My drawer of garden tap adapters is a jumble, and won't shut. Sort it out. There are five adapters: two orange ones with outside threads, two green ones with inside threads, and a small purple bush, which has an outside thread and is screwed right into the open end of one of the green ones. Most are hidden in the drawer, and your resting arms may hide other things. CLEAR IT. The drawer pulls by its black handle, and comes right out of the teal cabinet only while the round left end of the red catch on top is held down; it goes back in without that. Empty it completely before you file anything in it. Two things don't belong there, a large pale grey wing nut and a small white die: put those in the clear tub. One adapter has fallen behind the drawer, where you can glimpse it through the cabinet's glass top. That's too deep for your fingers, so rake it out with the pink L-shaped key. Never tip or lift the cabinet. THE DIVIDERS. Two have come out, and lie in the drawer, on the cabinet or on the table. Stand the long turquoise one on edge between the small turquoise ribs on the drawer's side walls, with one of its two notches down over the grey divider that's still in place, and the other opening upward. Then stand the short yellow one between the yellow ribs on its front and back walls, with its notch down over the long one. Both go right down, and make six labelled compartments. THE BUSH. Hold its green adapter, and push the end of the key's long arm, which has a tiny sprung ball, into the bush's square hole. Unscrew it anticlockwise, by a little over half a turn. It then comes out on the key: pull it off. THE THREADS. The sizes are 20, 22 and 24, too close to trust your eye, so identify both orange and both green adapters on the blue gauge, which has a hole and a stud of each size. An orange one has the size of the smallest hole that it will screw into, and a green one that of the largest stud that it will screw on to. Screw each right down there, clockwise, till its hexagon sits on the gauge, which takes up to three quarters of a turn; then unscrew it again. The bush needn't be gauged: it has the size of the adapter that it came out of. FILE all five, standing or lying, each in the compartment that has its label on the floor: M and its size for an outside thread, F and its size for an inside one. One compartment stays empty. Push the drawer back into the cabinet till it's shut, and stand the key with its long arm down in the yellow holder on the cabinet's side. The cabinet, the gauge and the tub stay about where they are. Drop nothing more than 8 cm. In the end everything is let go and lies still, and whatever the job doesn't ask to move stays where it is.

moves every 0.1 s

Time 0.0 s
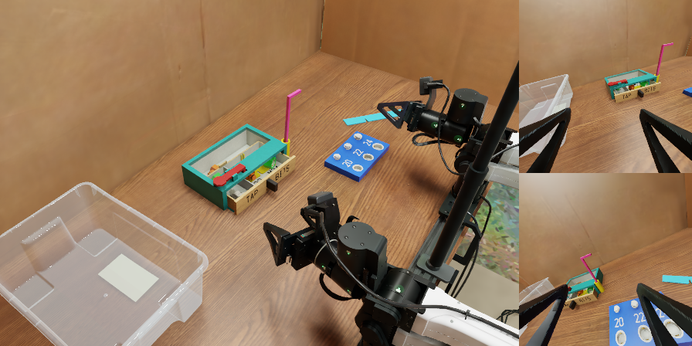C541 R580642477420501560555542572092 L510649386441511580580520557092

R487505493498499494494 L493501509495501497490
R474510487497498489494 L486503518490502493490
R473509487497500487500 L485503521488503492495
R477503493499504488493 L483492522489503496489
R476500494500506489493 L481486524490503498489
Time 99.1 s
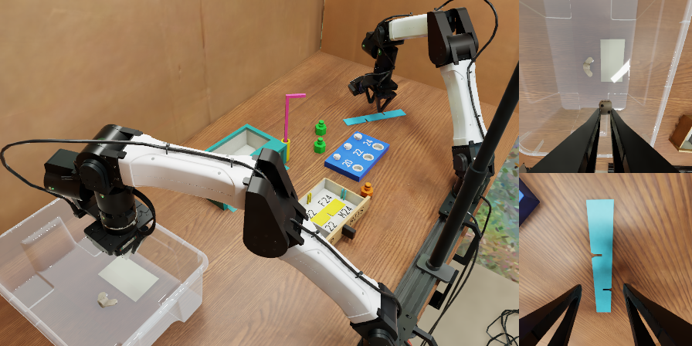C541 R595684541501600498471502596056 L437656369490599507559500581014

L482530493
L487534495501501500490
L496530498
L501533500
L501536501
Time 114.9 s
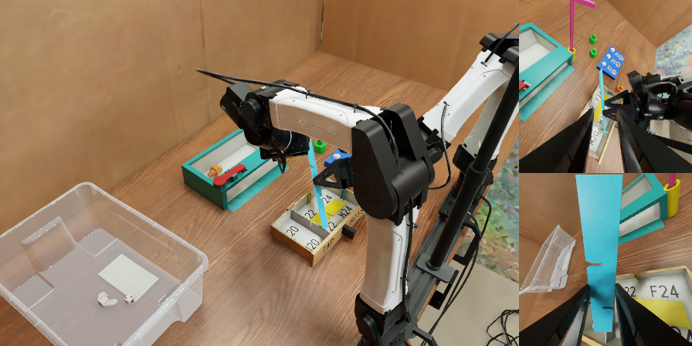C541 R533665431415548521550559563033 L521640431547567558588458477032

R490477494497502507500 L504508504
R491478493497501507500 L503508504
R493482495498501506500 L503508504
R497488498499500504500 L504509504
R498491499 L503509504
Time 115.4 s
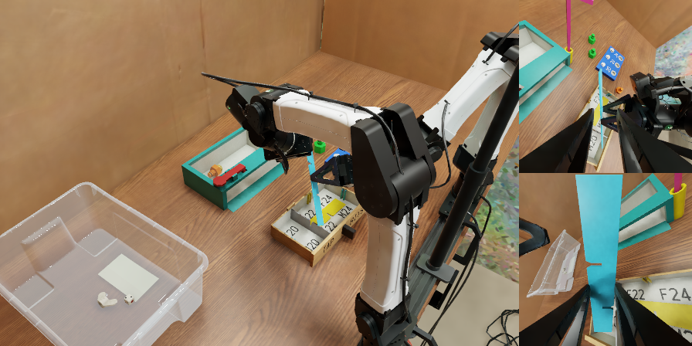C541 R531661430413545522548563561033 L523643433547566558588457477032

R498492499 L503509504
R499494499 L501508503
R499497500 L499506501
R500499500 L498506500
L498506499
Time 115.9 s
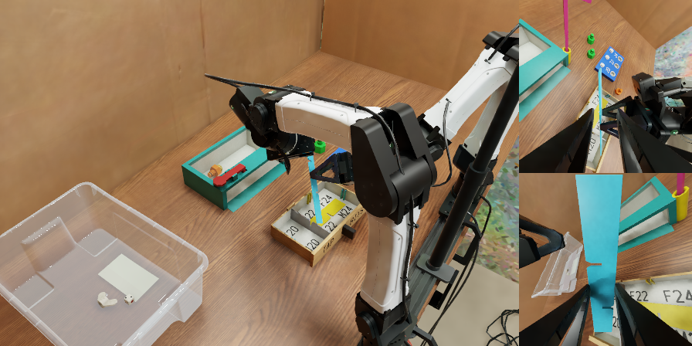C541 R531659430412543521546564561033 L525643434548566558587457477032

L498506499
L497506499
L497505500
L498504500
L499503500
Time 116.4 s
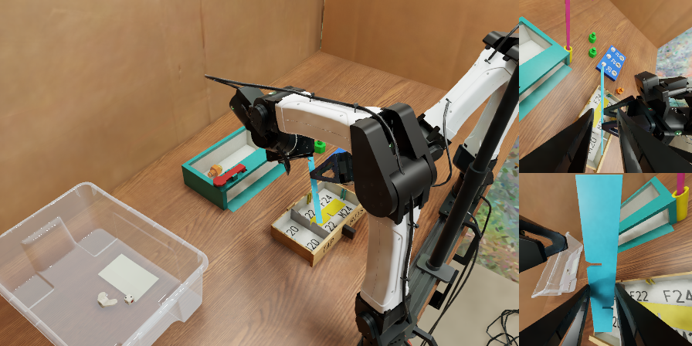C541 R531659430412543521546564561033 L524644434547567558588457479032

L499502500
hold
hold
hold
L501505502
L501509504501500500500
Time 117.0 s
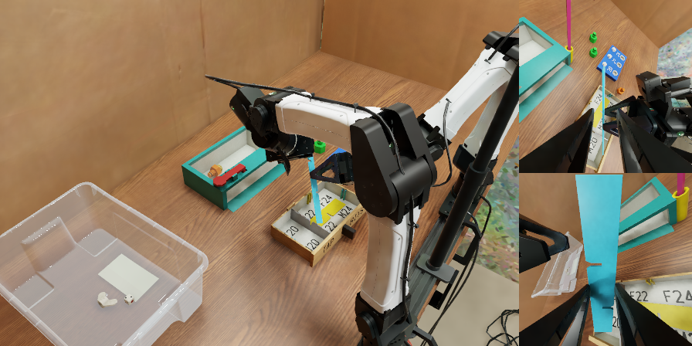C541 R531659430412543521546564561033 L524645435546567558588458478032

L502511504
L504511503
L504510504
L504510504
L502509503
